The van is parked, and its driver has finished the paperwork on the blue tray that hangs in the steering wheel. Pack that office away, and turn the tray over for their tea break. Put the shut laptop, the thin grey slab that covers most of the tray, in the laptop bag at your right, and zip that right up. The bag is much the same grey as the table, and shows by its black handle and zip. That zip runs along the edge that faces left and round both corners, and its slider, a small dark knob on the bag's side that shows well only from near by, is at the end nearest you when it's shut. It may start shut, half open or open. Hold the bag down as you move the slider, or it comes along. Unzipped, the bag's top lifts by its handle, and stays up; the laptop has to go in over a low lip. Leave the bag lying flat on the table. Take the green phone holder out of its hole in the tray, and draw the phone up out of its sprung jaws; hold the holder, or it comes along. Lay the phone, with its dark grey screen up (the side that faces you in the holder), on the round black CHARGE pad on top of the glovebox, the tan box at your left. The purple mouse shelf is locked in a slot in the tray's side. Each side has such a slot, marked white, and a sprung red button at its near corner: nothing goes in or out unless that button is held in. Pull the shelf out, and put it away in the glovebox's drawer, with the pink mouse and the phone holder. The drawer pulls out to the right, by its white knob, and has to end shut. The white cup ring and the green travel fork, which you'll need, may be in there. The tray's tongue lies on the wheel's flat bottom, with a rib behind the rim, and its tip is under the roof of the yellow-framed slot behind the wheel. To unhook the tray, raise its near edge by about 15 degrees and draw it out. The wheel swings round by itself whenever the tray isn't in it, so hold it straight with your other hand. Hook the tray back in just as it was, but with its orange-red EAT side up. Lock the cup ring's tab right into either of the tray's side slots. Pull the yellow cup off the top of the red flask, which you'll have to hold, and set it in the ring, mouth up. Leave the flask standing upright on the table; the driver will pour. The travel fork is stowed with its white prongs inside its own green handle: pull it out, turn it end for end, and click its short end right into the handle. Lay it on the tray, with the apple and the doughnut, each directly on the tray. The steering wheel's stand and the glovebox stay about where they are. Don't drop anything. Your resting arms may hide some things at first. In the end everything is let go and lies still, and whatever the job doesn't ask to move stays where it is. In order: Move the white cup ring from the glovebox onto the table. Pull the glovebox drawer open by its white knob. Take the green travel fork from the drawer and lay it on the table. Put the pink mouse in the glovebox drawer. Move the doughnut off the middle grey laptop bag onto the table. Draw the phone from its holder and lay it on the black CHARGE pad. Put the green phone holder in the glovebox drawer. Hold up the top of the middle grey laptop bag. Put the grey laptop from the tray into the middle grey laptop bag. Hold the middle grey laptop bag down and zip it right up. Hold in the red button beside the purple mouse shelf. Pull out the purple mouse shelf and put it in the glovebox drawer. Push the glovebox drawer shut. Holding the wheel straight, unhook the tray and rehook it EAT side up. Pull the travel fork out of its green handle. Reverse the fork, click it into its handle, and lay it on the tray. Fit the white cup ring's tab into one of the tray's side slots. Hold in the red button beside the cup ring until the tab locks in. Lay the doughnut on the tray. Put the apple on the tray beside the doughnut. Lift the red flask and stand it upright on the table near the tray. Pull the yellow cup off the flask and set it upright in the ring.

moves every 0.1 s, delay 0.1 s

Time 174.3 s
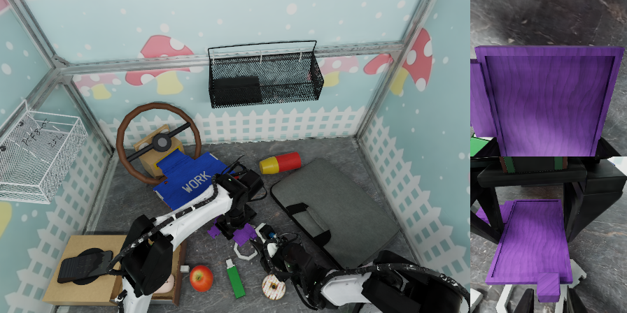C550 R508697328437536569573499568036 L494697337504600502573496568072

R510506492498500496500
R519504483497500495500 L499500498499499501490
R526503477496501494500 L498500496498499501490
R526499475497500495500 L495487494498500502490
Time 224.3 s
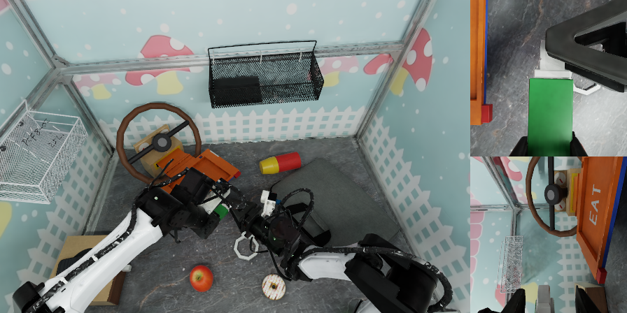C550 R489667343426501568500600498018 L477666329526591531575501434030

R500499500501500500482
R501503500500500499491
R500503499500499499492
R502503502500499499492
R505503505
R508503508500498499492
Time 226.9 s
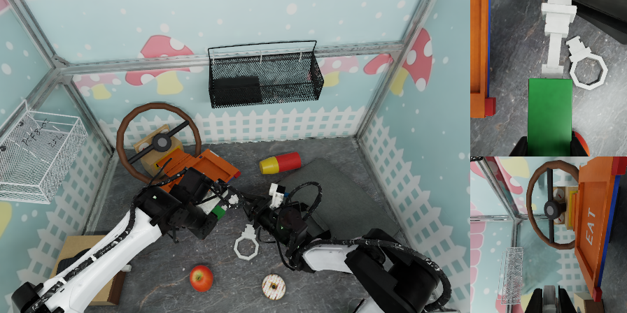C550 R495668350429501570499600498010 L476666329524592530576502435031

R496499495500497500492 L505500502
R497499496 L504500502
R497497496 L504498502
R496497496 L503498502
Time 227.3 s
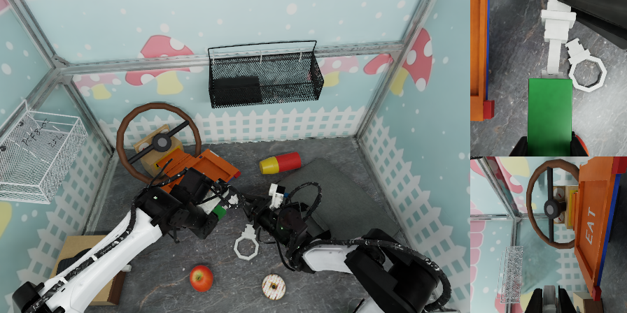C550 R495668350429501570500600498010 L476667329525592530576501435031

R497497496 L503498502
R497497496 L503498501
R497497496 L503498501
R497497497 L502498502
R498499499 L501498501
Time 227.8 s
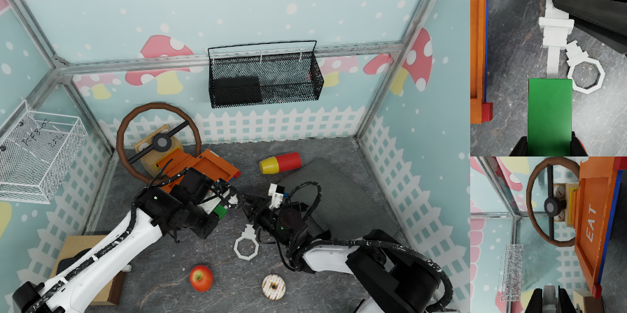C550 R494667348426501568500600499010 L477666329527591531575500434031

R503502505 L495501498
R505503508500504499492 L492502498499498504490
R506504508499504499492 L492502498499498504490
R508503510499505499492 L492502498499498504490
R510503512499505499492 L493502498499498504490
R513502514499506499492 L493502497498499503490
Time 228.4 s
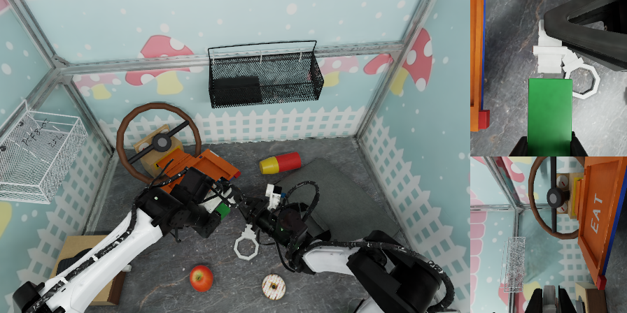C550 R493666347424500565499600499010 L479666330529590532575499433031

R515501516500507500492 L494501497498499503490
R511501512500505500492 L495501498
R508499509500504500492 L497500498
R505499507501503500492 L498500499
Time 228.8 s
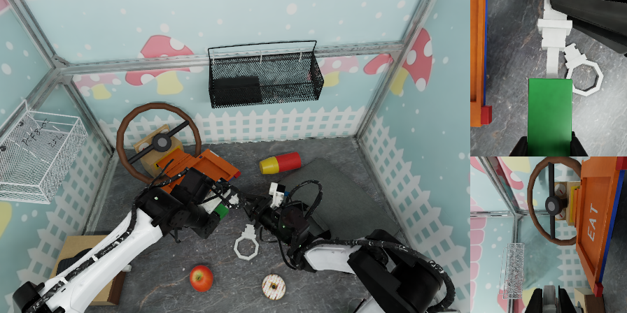C550 R496667350427501568500600498010 L478666329527591531575500434031

R504499505501503500492
R504498505501503501492
R504498505501503501492
R504498505501503501492
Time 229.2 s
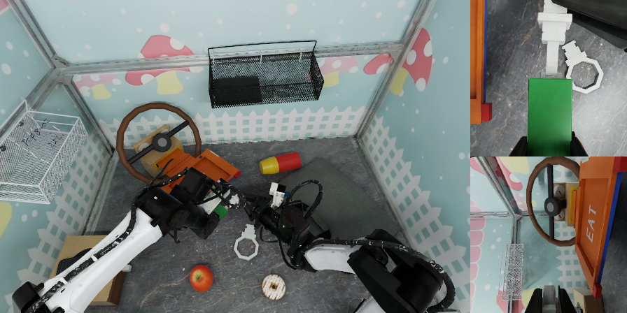C550 R496667350427501568500600498010 L477666329526592530575500434031

R503498504
R503498504
R502498503
R502498503
R502499502
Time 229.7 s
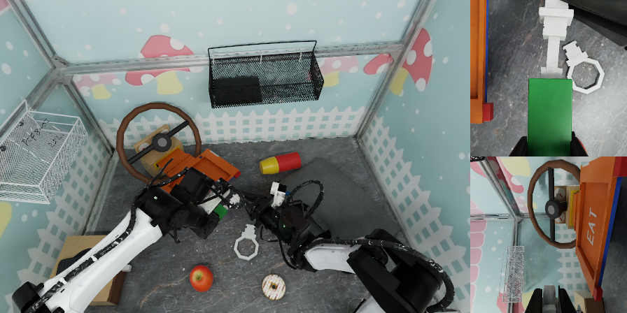C550 R497667351428501569499600498010 L477666329526592531575501434031

R501499501
hold
hold
hold
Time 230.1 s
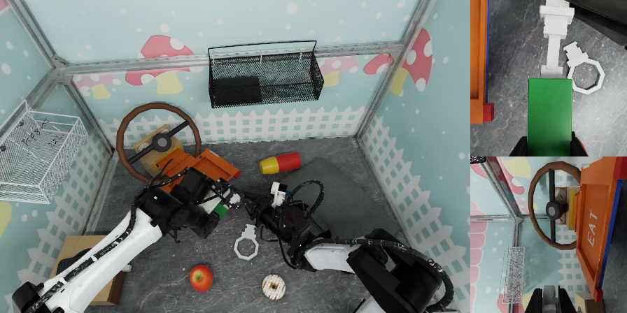C550 R497667351428501570499600499010 L477666329526591531575501434031

R498499499500499500492
R495499497500498500492
R494499496500497500492
R492498495500496500492
R492498495500496500492
R492498495500496500492
R493498495500496500492
R493498495500496500492
R493498496500497500492
R494498497
R495498497
R496498497
R498498497
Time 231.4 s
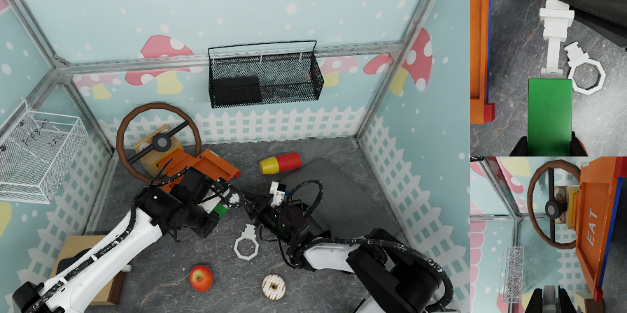C550 R496667351428501569500600498010 L477666329526591531576501435031

R499498498
R500498499
hold
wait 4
R500498500501500500540
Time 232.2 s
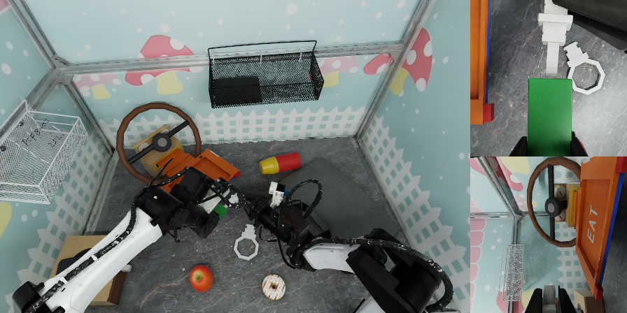C550 R496667350427501568500600498010 L477666329526591531575501434031

R500498500501500500540
R501498500501500500534
R502500500501501500507 L497499501
R498500497 L497499502
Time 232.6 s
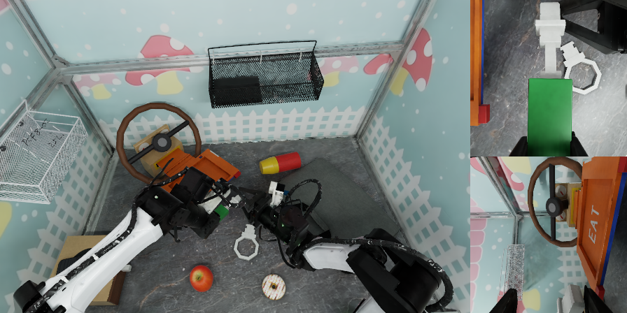C550 R495667350427501568499600498052 L478666329527592529575499434031

R494500493 L497499501
R490502488500500500500 L497499502
R489503487 L498499502
R488504486499501500500 L498499501
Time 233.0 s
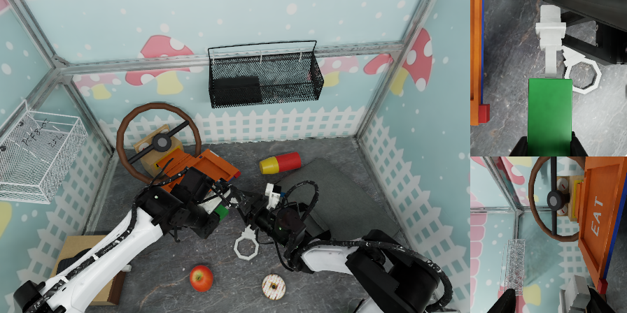C550 R492666347425500566499600499054 L478666329527592529575499434031

R488505485499500500500 L499499501
R494506492
R500506499
R504508504498503499500
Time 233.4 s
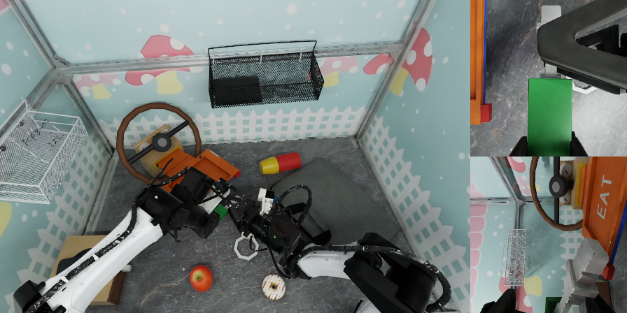C550 R487665342423498564498600500054 L477666329526592530575500434031

R504509504498503499500
R504509504498503499500
R504509504498503499500
R503510503498503498500
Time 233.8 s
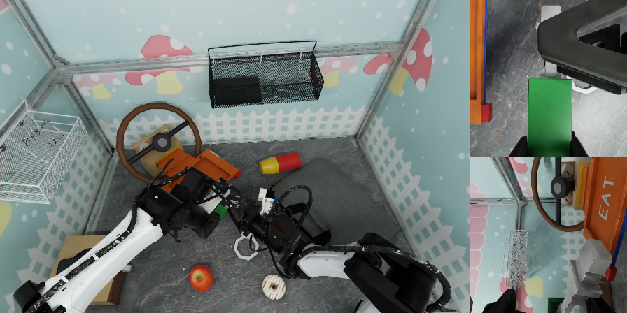C550 R487665342424497564497600501054 L477666329526592530575500434031

R502510502498502498500
R501509501498501498500
R501508500
R501506499
